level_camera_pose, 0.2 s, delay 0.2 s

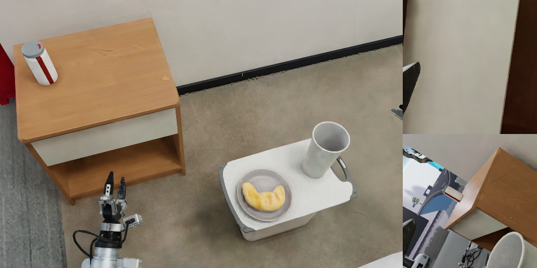R 425 668 496, -87 0 49, 28 82 50, 101. L -225 917 455, 7 -31 95, 9 95 30, 99. Camera 1134, 0 84 54, 100 0 0
R606667374413500549528582550101 L444729364507469595509595530099

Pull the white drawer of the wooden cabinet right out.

R606667374413500549528581550101 L441727368505463593504593537099
